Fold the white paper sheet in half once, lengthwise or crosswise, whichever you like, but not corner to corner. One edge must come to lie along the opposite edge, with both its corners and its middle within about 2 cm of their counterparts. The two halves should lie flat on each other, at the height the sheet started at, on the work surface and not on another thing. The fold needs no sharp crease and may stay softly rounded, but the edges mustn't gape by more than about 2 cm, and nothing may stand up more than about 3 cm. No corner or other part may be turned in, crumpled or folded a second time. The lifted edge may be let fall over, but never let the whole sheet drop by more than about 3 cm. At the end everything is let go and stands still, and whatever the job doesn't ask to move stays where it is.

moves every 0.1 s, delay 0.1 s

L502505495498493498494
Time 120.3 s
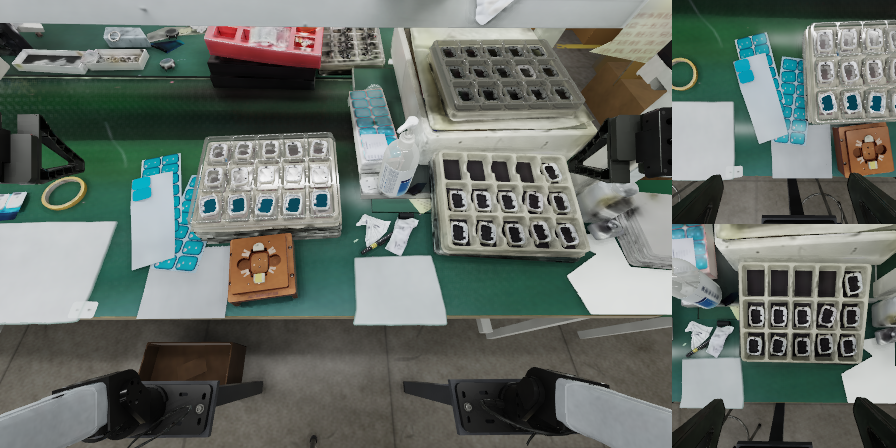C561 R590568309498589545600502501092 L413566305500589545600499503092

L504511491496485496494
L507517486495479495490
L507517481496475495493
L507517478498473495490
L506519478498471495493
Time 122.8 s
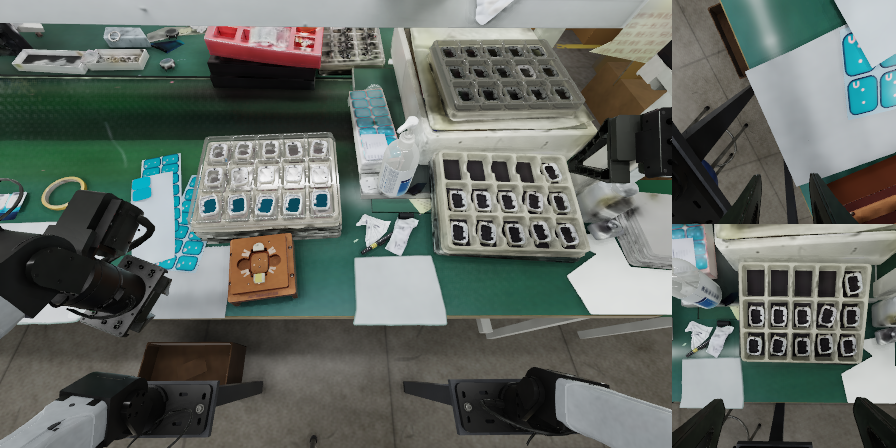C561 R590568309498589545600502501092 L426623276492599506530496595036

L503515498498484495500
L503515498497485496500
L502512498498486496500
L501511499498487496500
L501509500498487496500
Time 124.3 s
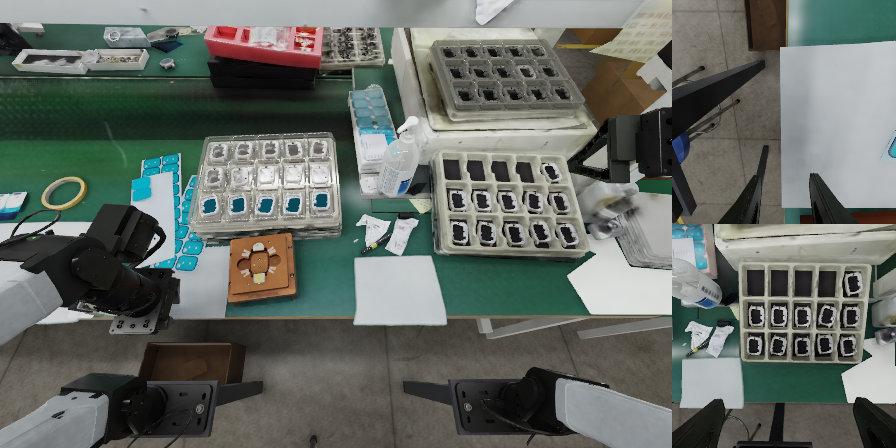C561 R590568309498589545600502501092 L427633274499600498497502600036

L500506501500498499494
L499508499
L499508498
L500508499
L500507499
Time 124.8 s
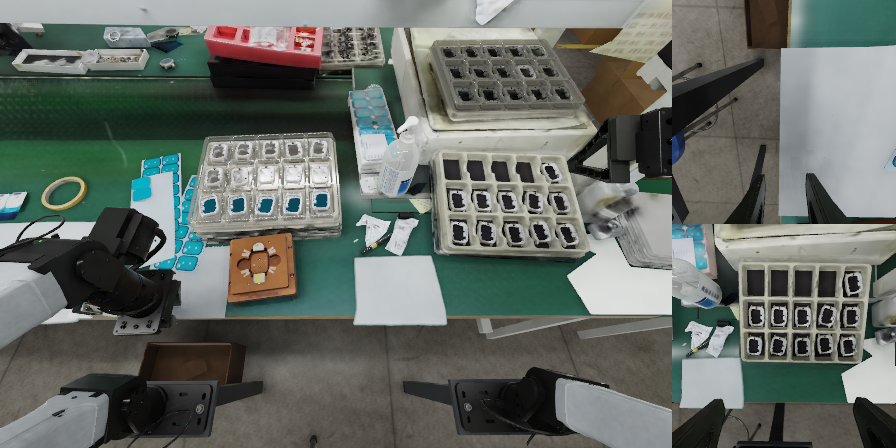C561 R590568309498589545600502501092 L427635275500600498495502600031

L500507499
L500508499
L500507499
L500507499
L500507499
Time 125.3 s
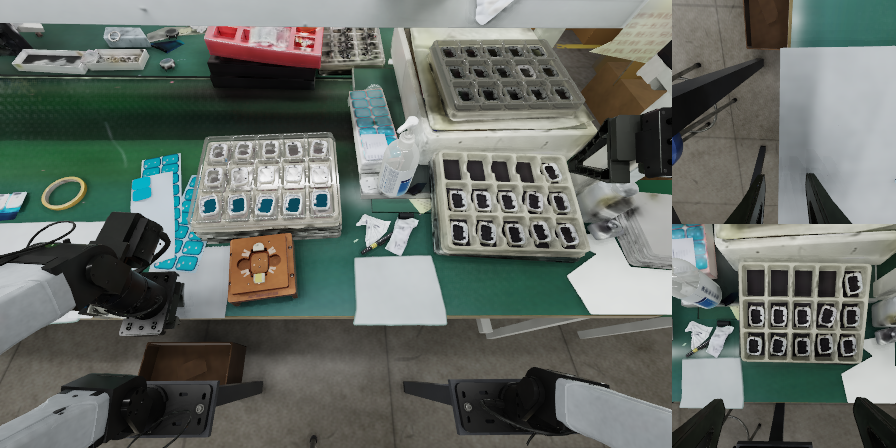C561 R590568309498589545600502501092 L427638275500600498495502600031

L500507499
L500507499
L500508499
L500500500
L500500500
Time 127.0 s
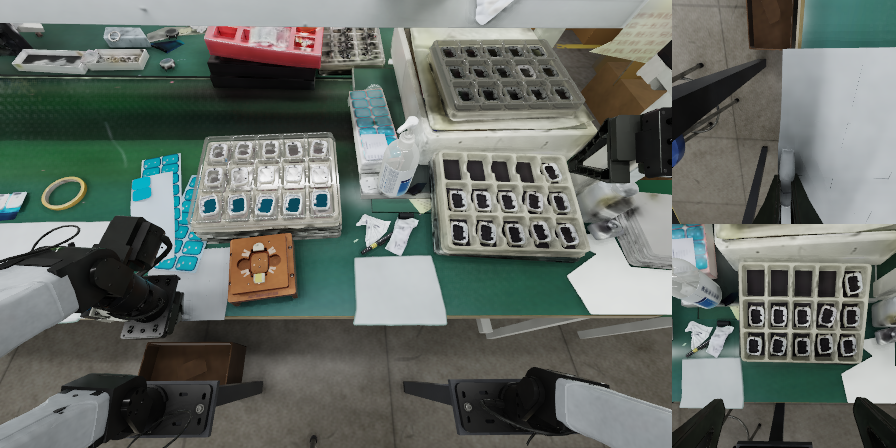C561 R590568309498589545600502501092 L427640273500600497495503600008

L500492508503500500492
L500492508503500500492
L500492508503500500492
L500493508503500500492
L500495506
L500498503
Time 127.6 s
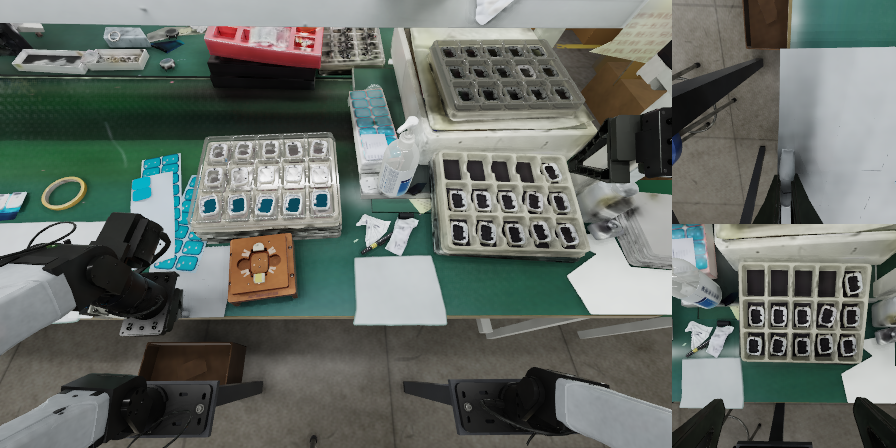C561 R590568309498589545600502501092 L427638275500600499495501600008

hold
hold
L500495498496501500492
L500491494491501500492
L501489487487501499492
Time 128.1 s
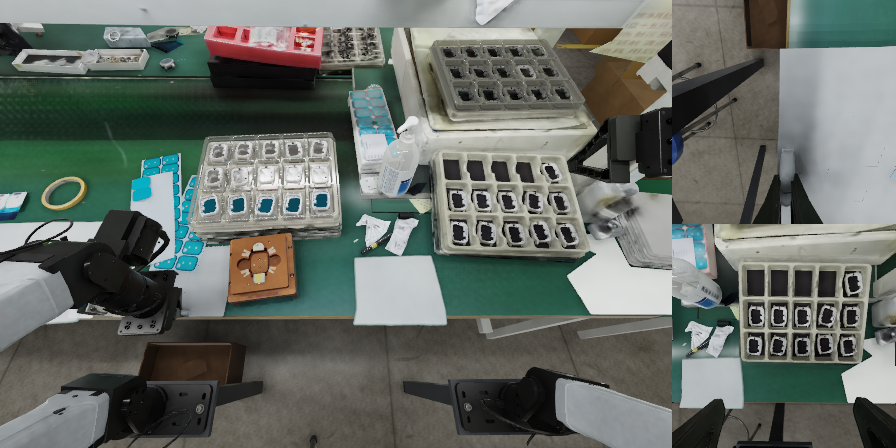C561 R590568309498589545600502501092 L427636275500600497495503600008

L501489479484502499492
L501491478486502499492
L501493482489503499492
L502495485491503499492
L502497487492503499492
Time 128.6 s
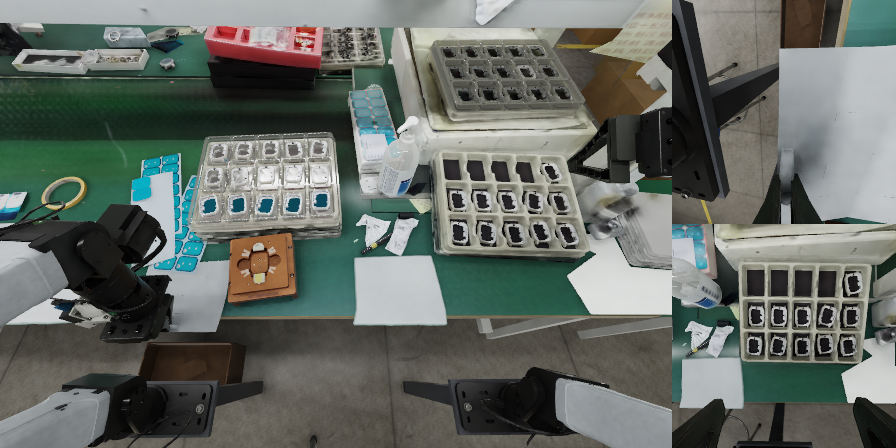C561 R590568309498589545600502501092 L427631267500598479495521598008

L502495485490503499492
L502493482488503498492
L502495488491503498492
L502499495495503498492
L501502498497502499492
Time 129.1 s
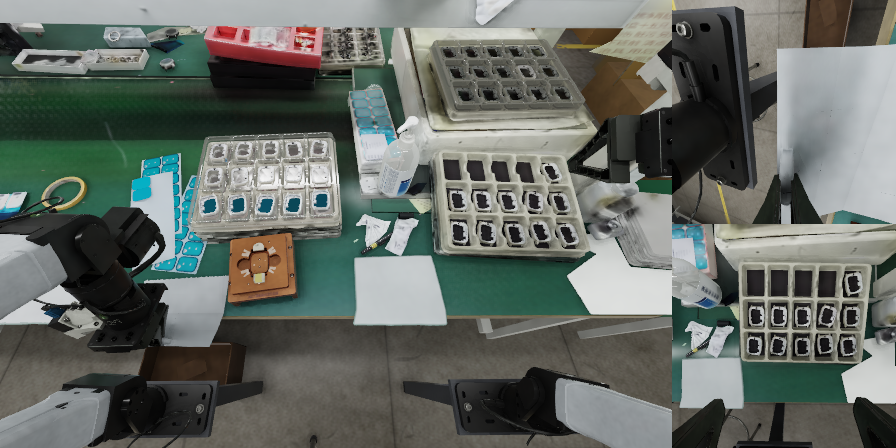C561 R590568309498589545600502501092 L427628261501595468496532595008

L501502497497502499492
L501502497498502499492
L501502497498502499492
L501502497
L501501498
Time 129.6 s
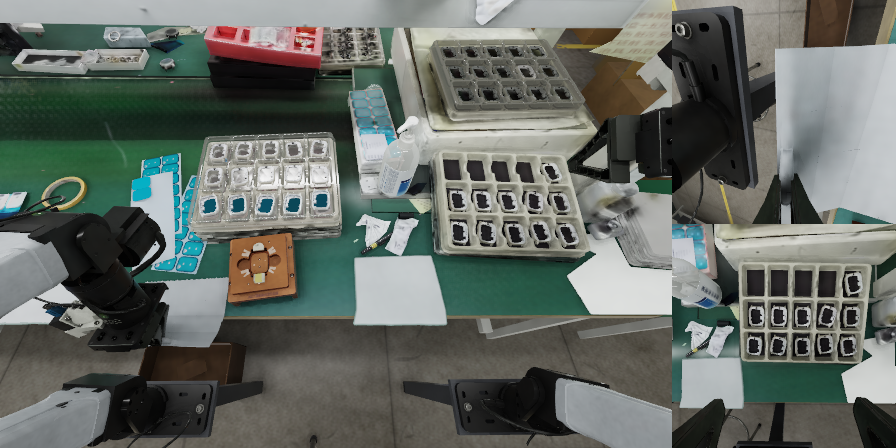C561 R590568309498589545600502501092 L427628261501594467497533594008

L500501498
L500501498
hold
hold
hold
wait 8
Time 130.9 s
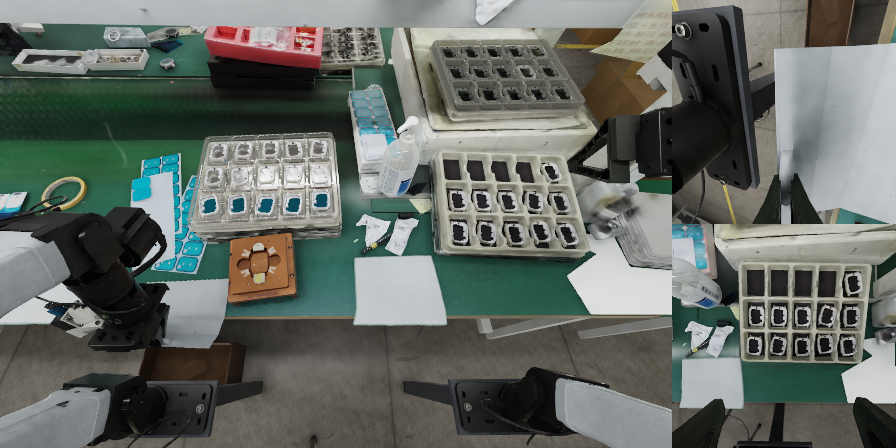C561 R590568309498589545600502501092 L427628261501594466498534594008

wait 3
L500491507
L500483513
L499478528
L499478539504500500492
L498483542503500500492
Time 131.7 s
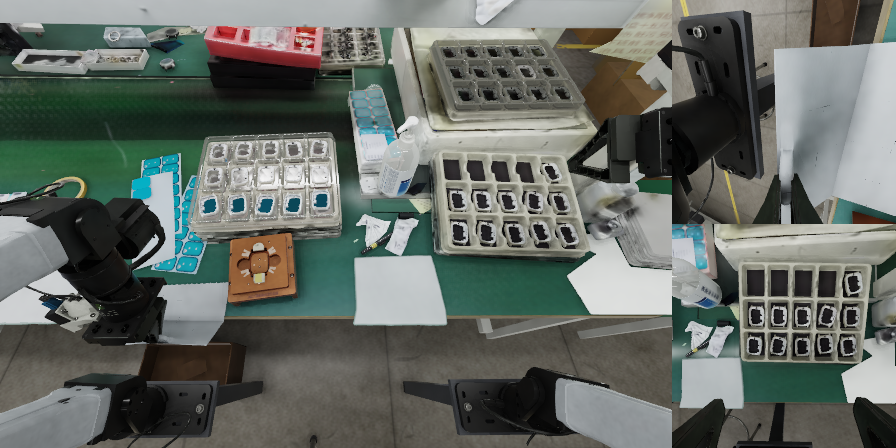C561 R590568309498589545600502501092 L428624263501593463498537593008

L497487542
L497494542
L497499542503499501492
L496505541503499501492
L496509540504499501492
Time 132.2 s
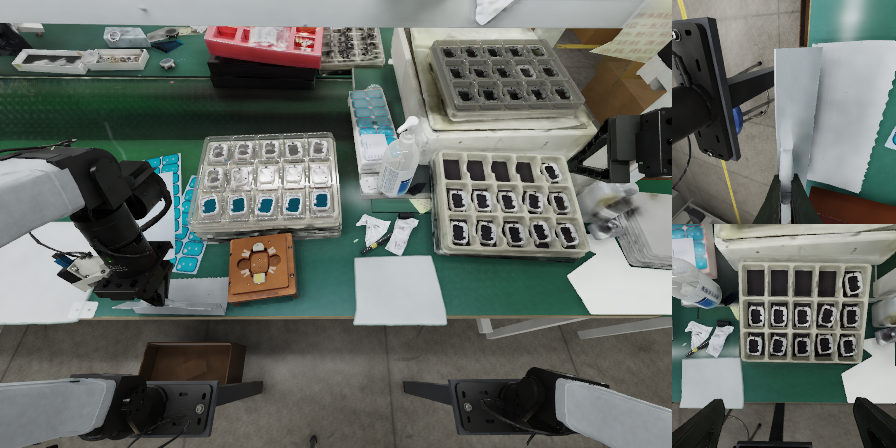C561 R590568309498589545600502501092 L428622278501593462499538593008

L496507529503500501492
L496507525503500501492
L496508524504500501492
L495509525504499501492
L495505519503499501492
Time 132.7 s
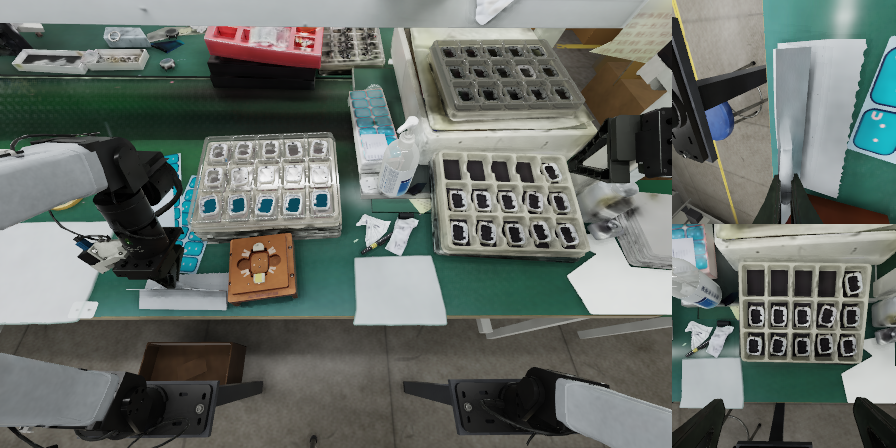C561 R590568309498589545600502501092 L428626286501593463499537593008

L496504517503499501492
L496504517504500501492
L496506518504500501492
L496505518504500501492
L496505517503499501492
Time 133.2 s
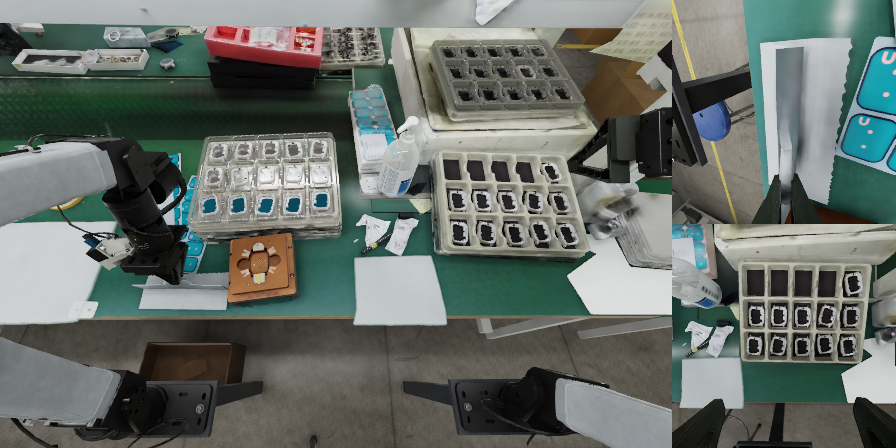C561 R590568309498589545600502501092 L428629288502593463499537593008

L496505517503499501492
L496504516503499501492
L496502515504499501492
L496502513504499501492
L496501512503499501492
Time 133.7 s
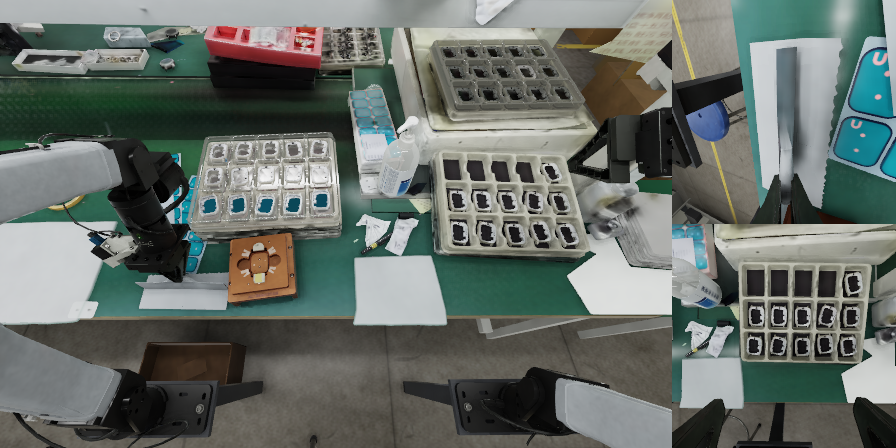C561 R590568309498589545600502501092 L427630289502593462499538593008

L496501512503499501492
L496501512503499501492
L497501509
L497501504
L498500502
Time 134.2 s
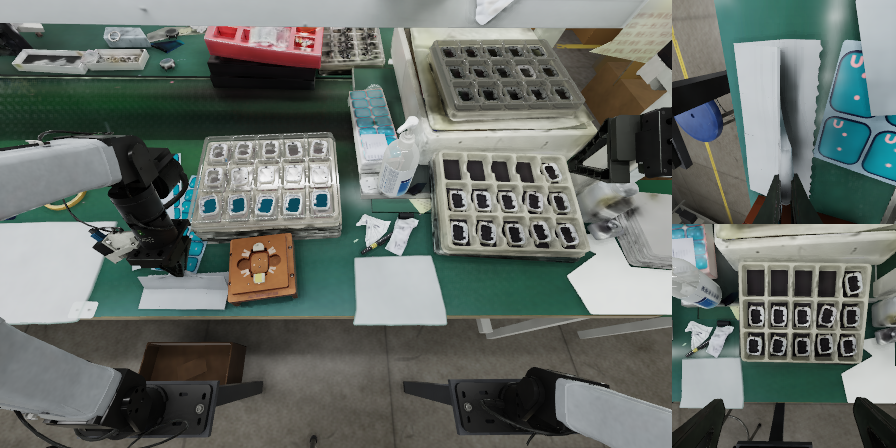C561 R590568309498589545600502501092 L427631292502594465499535594008

L498500501
L499499501500500501516
L499499500500501501516
L500499500500500501512
L500499500
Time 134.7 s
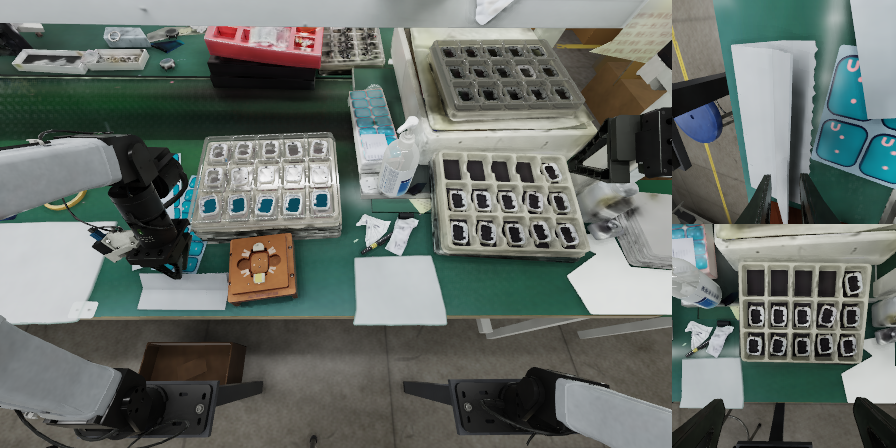C561 R590568309498589545600502501092 L426631293501594465498535594022

hold
hold
L501489500504500500511
L501478500508500500511
L501459499515500500518
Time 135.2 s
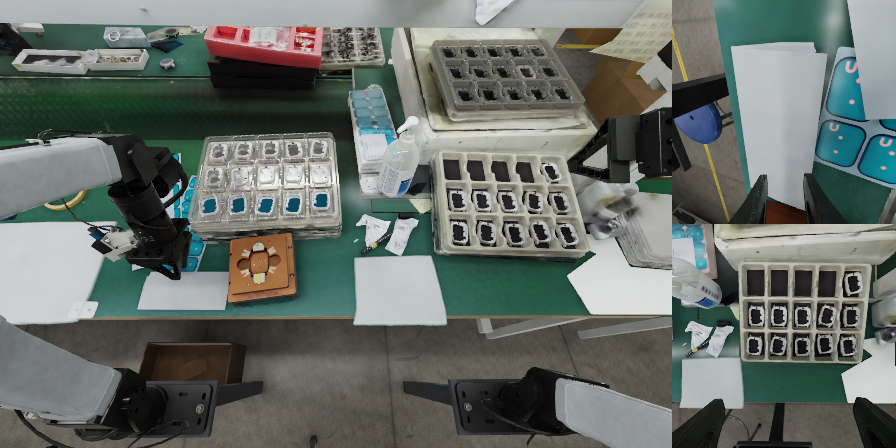C561 R590568309498589545600502501092 L426631293501594466498534594030

L501443499521500500513
L501438496524500501516
L502439494524500501510
L501461494516500501506
L501480498508500500500
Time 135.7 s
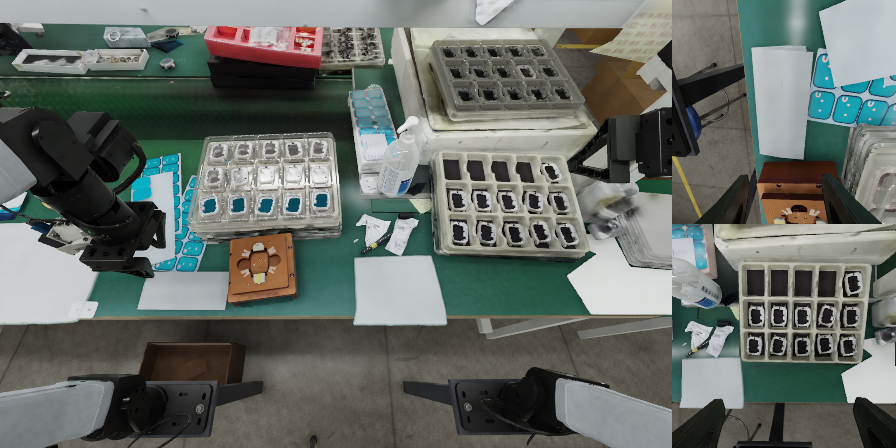C561 R590568309498589545600502501092 L426609291500600492498508600055

L501495498
L502498498
L502498499
L502498499
L501498499
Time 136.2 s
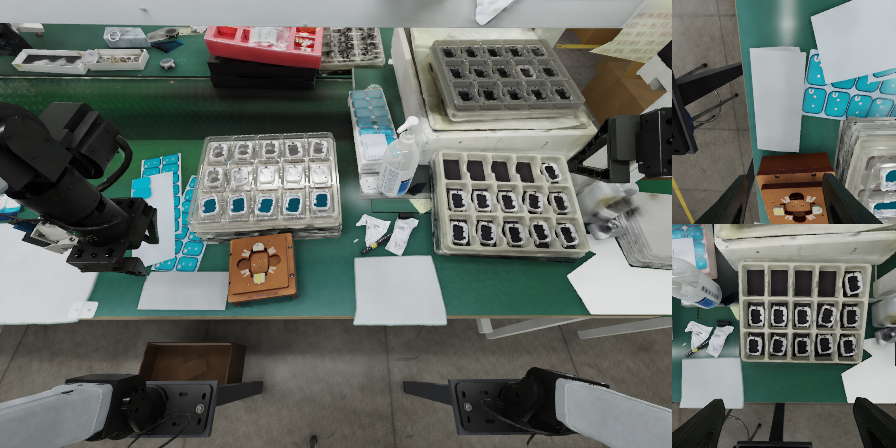C561 R590568309498589545600502501092 L426607291500600495498505600055

L501498499
L501498500
L501498500
L501498500
hold
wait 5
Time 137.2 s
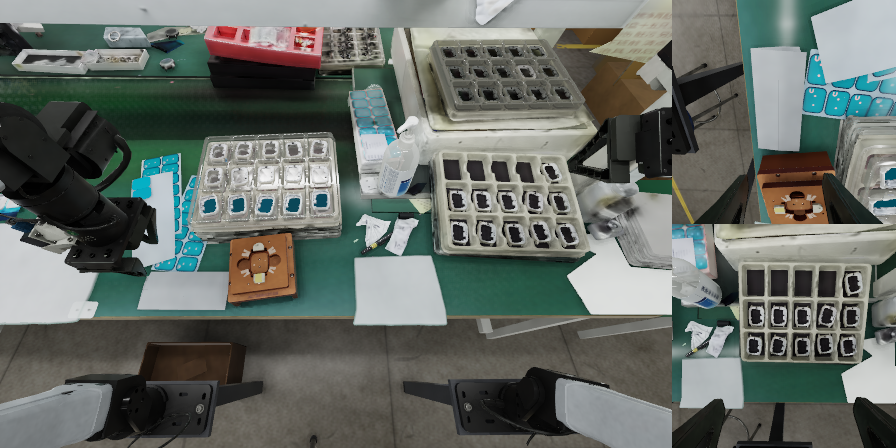C561 R590568309498589545600502501092 L426606291500600496498504600055

hold
hold
hold
hold
hold
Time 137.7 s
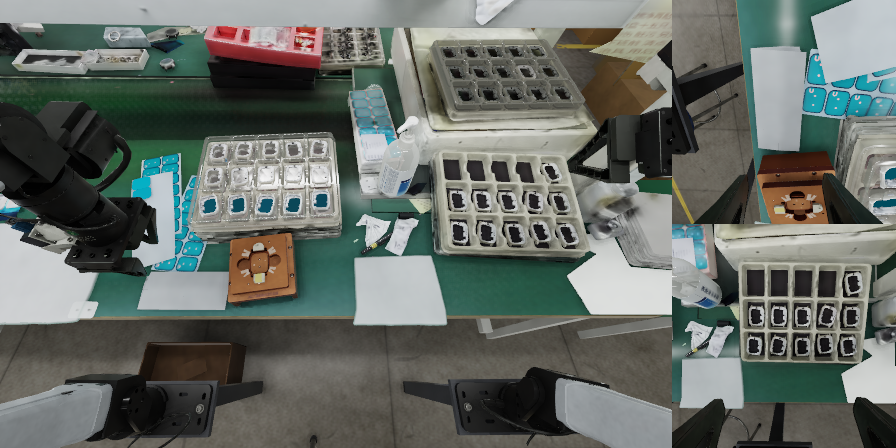C561 R590568309498589545600502501092 L426606291500600496498504600055

hold
hold
hold
hold
hold
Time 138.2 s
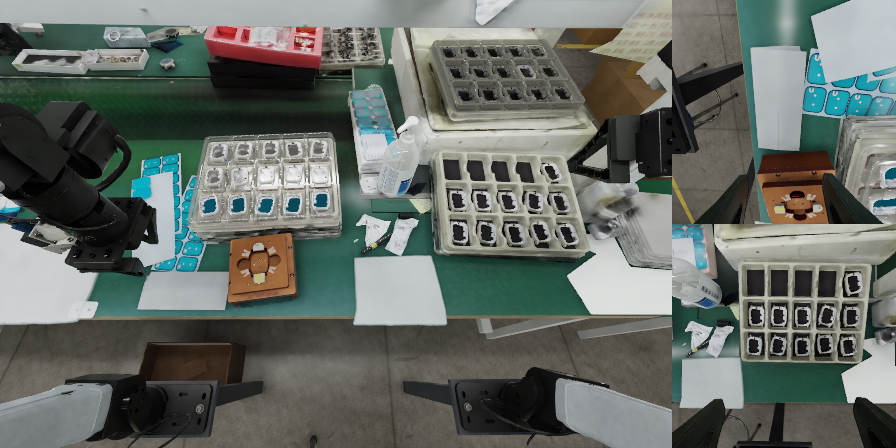C561 R590568309498589545600502501092 L426606291500600496498504600055

done
